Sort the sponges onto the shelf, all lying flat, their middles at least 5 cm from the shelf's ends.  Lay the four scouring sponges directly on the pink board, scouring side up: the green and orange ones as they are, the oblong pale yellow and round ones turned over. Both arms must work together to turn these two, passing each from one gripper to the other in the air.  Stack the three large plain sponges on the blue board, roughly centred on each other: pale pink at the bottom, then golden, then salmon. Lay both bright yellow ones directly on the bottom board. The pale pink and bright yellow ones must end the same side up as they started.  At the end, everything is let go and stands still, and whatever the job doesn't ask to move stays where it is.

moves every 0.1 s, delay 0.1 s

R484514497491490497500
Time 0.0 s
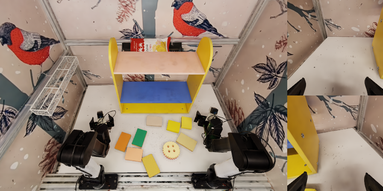C550 R603696379516526595598509481095 L431695373466517592594512532095

R467529493482481494500
R445528492478468491500
R428518494480459489500
R419504496483452488500
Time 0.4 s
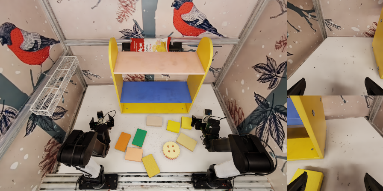C550 R594704376501542591600503498095 L431695373466517592594512532095

R416499494484449488500
R417499488483448488500
R419500482483448488500
R420501476483448488500
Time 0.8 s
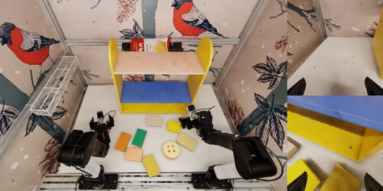C550 R569702377465556575589495545095 L431695373466517592594512532095

R421506470483448488500
R424503477486451491500
R428497485490453493500
R441496500495463497500
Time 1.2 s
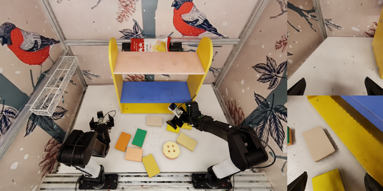C550 R544701375442568544556495583095 L431695373466517592594512532095

R451497509499471500500
R468513502497480501500
R479526496495487500500
R487525490495491500500
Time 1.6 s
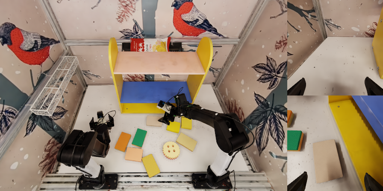C550 R530703379434570526533495594095 L431695373466517592594512532095

R490518491496494501500
R492506494498495502500
R493501495499496503500
R494500494499496502500
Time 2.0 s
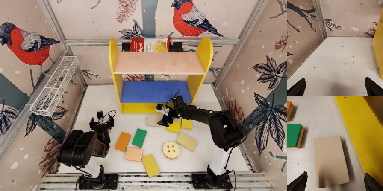C550 R529709378434572522530498596095 L431695373466517592594512532094

R494501495499497502500
R495501494499497502500
R495501494498497502500
R496502494498497502500
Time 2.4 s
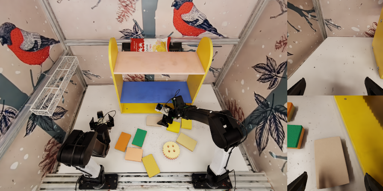C550 R528709378433571521529498596095 L431695373466517592594512532094

R497502495498498501500
R499502497
R500501498
hold
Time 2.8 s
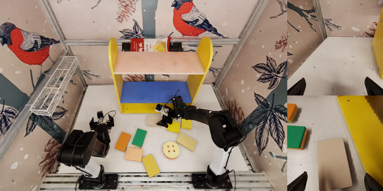C550 R527709377432571519527499596095 L431695373466517592594512532094

hold
hold
hold
hold
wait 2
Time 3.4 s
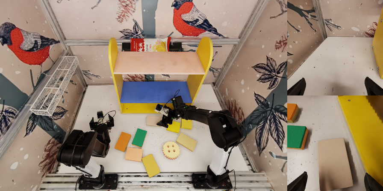C550 R527709376432571519527500596095 L431695373466517592594512532094

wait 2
R497504504503500501500
R494508508505499502500
R492521506504499502500
R491531503502499501500
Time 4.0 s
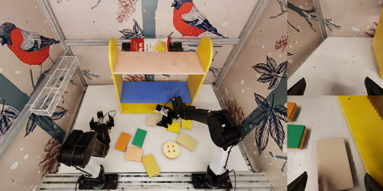C550 R527711377432571519527500596095 L431695373466517592594512532094

R493531499500499500500
R494526498499499500500
R496509502
R496497504503501502500
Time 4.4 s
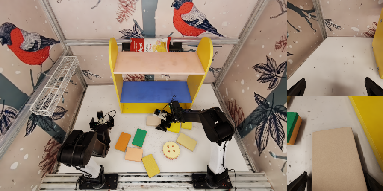C550 R526722376433572516525502597095 L431695373466517592594512532094

R497497502502501501460
R497497502502501501460
R498497502502501501460
R498497503502501501460
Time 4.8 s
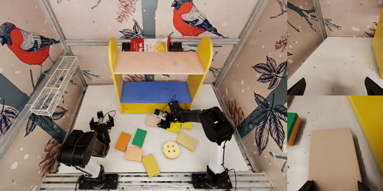C550 R525722376432572516525502597059 L431695373466517592594512532094

R498497503502501501460
R498496503502501501460
R498497502
R499497502
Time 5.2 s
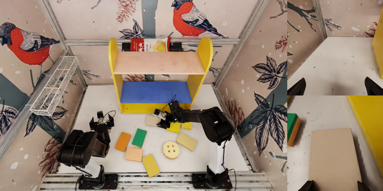C550 R525722376432571517525501597059 L431695373466517592594512532094

R500497502
R500497502
R500498501
R500498501
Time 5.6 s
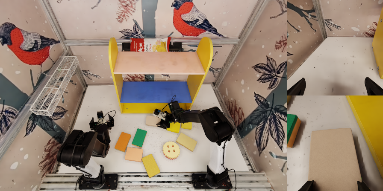C550 R525722376432571517525501597059 L431695373466517592594512532094

R501498501
R501498501
R501498501
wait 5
R504496495497500498490
R508493489494500497490
R512476491494505495490
R515461496496510494490
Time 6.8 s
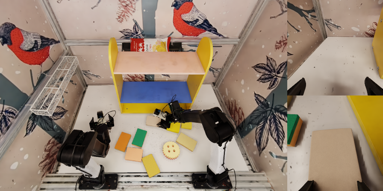C550 R526720375433572516526502597059 L431695373466517592594512532094

R509443490499519493490
R502433482501527493490
R495427483502537496490
R496429488503545499490
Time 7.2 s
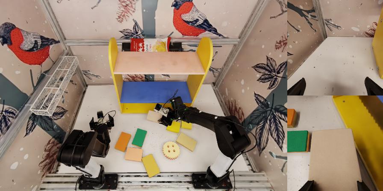C550 R526699371439574530541496591059 L431695373466517592594512532094

R503444508502554502490
R506453525502559504490
R509466549503562506490
R511479564504563507490
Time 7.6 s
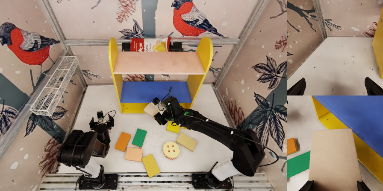C550 R521679369456571556575494566058 L431695373466517592594512532094

R507497576504558508490
R503508579505553509490
R504514574506539507490
R507516568506528505490
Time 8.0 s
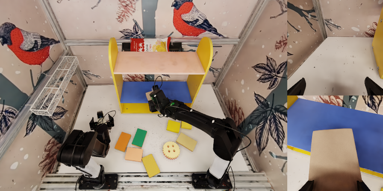C550 R519678390485567573598499521058 L431695373466517592594512532094

R511516551505518503490
R509513539505512502490
R504508524504507501490
R500504517504505501490
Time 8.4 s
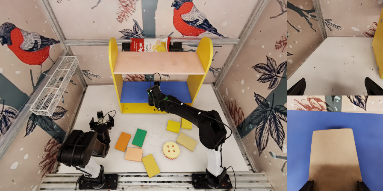C550 R522685403497566575600500504058 L431695373466517592594512532094

R498500514504503501490
R498499513504503501490
R498500512504503501490
R498500512504503500490
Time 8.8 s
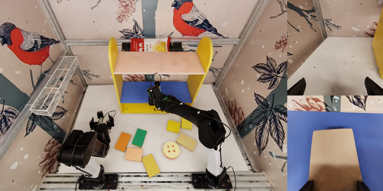C550 R522685404498566575600500503058 L431695373466517592594512532094

R499500512504503500490
R499501512504503500490
R499501510503503500490
R499499507
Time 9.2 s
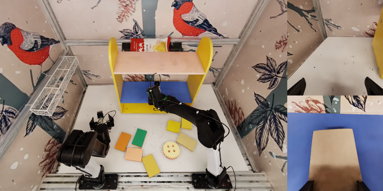C550 R522685405498564577600500502058 L431695373466517592594512532094

R500499503
hold
hold
hold
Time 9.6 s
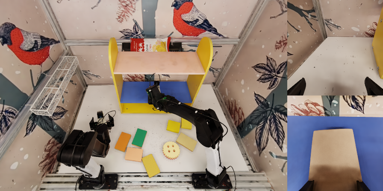C550 R522685407500563578600500500058 L431695373466517592594512532094

hold
R500500500500500500525
R500500500500500500525
R500500500500500500522
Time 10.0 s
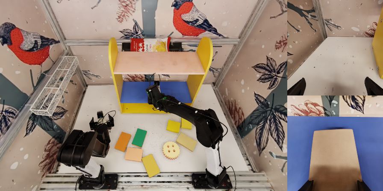C550 R522685407500563578600500500070 L431695373466517592594512532094

hold
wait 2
R501499495
R502498491499501500500
R502495481
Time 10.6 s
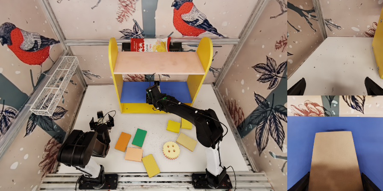C550 R522685407500563578600501500082 L431695373466517592594512532094

R502493470498500499500
R500490456496494498500
R499486447494490499500
R514489442490482498500
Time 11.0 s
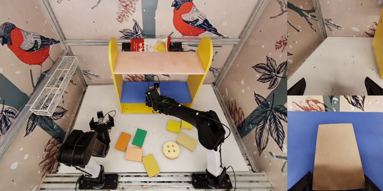C550 R521684398499564577600499502082 L431695373466517592594512532094

R527494439486475497500
R544505433483467494500
R554511433482463494500
R559518429483459494506
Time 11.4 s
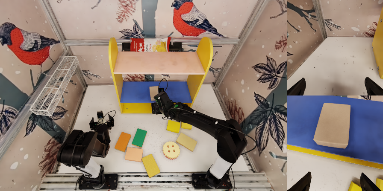C550 R530682383486572568598499521082 L431695373466517592594512532094

R555522426484456495506
R551526422487454496507
R547528420489454498505
R545531419492455499505
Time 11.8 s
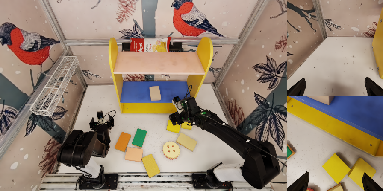C550 R557687363470581551585499552091 L431695373466517592594512532094

R541532419494456501500
R539531432502463501500
R537529445509470502500
R519540453507476504500
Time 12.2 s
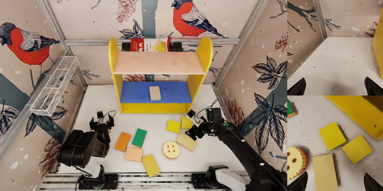C550 R575694349462582543572497570093 L431695373466517592594512532094

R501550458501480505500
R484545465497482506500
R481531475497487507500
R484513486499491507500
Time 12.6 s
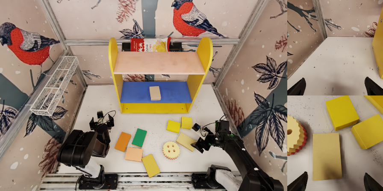C550 R581708338457582538563496578093 L431695373466517592594512532094

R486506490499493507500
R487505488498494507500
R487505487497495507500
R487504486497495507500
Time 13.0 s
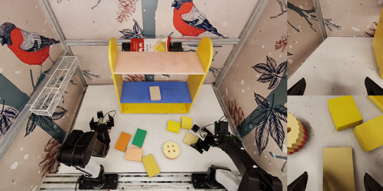C550 R580709339456581539561495579093 L431695373466517592594512532094

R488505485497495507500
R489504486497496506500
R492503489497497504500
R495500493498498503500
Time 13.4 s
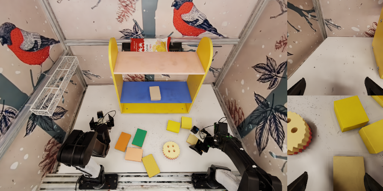C550 R578710337452580536558498581093 L431695373466517592594512532094

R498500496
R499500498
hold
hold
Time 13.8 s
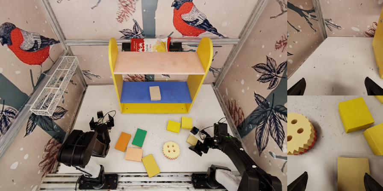C550 R577710335449579534556501583093 L431695373466517592594512532094

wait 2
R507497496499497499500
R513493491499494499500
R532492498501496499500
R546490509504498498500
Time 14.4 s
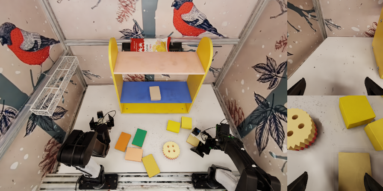C550 R580710333450580533557502582093 L431695373466517592594512532094

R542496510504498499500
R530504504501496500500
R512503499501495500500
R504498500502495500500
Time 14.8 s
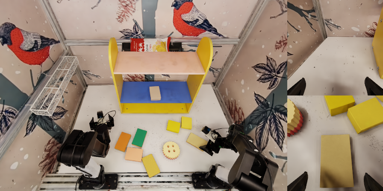C550 R593711335451580535560502580093 L431695373466517592594512532094

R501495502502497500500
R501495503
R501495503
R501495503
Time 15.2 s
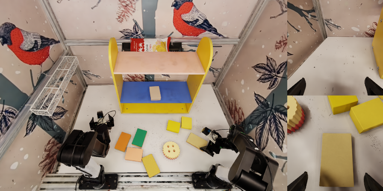C550 R594711335450580535557500582093 L431695373466517592594512532094

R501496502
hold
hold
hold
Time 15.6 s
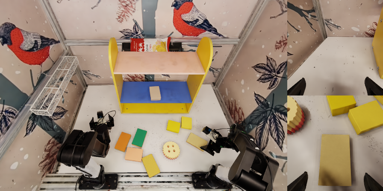C550 R594710336450579535557500582093 L431695373466517592594512532094

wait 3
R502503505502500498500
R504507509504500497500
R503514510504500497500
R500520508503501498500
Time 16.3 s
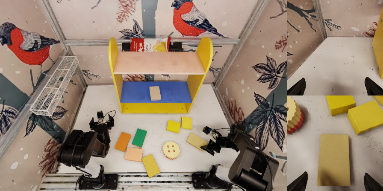C550 R595711337451579536557498582093 L431695373466517592594512532094

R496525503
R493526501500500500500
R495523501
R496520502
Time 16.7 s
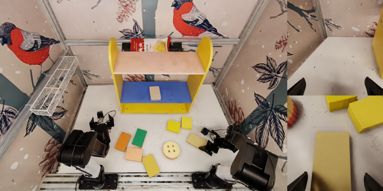C550 R594717338450579536556498583093 L431695373466517592594512532094

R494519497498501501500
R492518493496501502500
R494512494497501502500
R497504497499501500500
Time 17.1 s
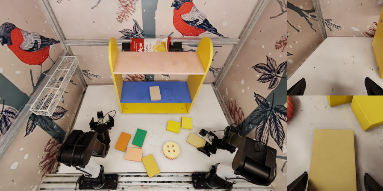C550 R593721337449579534556500583093 L431695373466517592594512532094

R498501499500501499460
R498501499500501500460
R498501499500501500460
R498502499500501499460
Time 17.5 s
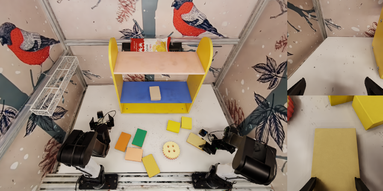C550 R592722337449579534556501583057 L431695373466517592594512532094

R498502499500501499460
R498502499501500499460
R498502498
R499502498
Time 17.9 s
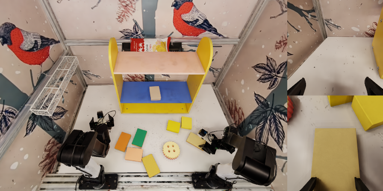C550 R592722337450579535557500582056 L431695373466517592594512532094

R499501499
hold
hold
hold
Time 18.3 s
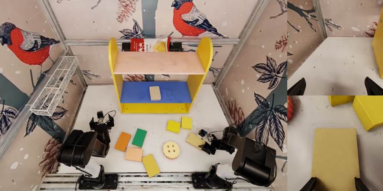C550 R592722337450579535557500582056 L431695373466517592594512532094

hold
R498499494497500501490 L507506500498504495500
R496496489495500503490 L515511499495509491500
R495489485493500504490 L523508498496513484500
R495482484493499505490 L528500496498516480500
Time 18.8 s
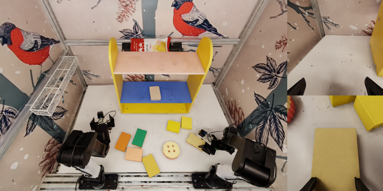C550 R591721336449579534557501582056 L433696373470520593595509529094

R500467499502498502490 L530496495499517477500
R507454514511498499490 L531498493497518476500
R491445526524490497490 L531500490495519475500
R472443531532482498490 L531500489494519475500
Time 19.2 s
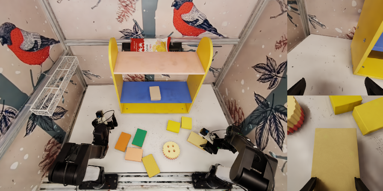C550 R592712337450578537556497583056 L441691372490521597598487513094

R448443529539473499490 L532499487494519475500
R438442530544469501490 L533498486493519475500
R435441527547469502490 L532496484493519475500
R434441523547470503490 L531493483493519475500
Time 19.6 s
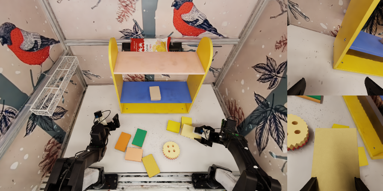C550 R576696344439564548529462588056 L450688369512523597593464497094

R436439518547472503490 L531491481493519475500
R437436516549474504490 L532489480492519475500
R440434513549477505490 L532487478491520475500
R442433510550479507490 L531485477491520475500
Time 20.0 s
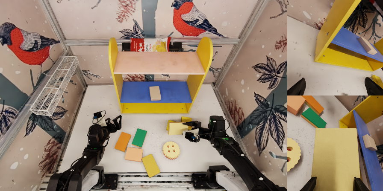C550 R551681346419538545500425566056 L459684363536521591578440483094

R444433507550483508490 L530482475490520474500
R446435505550486509490 L531479474490521474500
R449443503546488509490 L531475472489522474500
R452449502543490509490 L531473470488523474500
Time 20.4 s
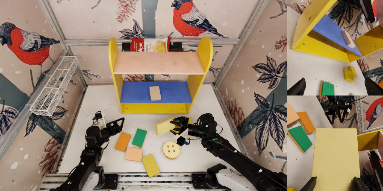C550 R533669344408519534494407536056 L466680356554518582560423477094

R464457505535495508490 L533469466486524474500
R473459507529498508490 L534467463484526474500
R487460511523502508490 L534464459481528475500
R494463512518503507490 L533462456479529475500
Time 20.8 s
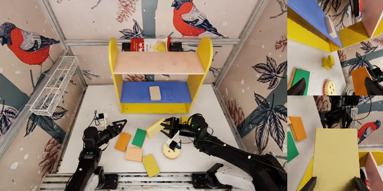C550 R521666341404510525494401514056 L474672348574510567533408478094

R498469512514504506490 L533457458481527477500
R499472512511504506490 L531454461484524479500
R499474511510504505490 L539463471486521485500
R499475511510504505490 L547472480488519489500
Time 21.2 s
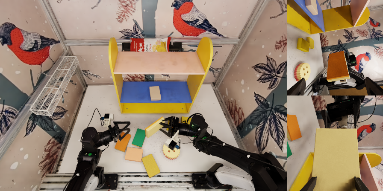C550 R521663341403507525495400509056 L485660336589501545507401488094

R499478510509504504490 L541484491491513494500
R500486507506503503490 L527491502494505497500
R500494504503502501490 L510489508500498497500
L503485507504497497500
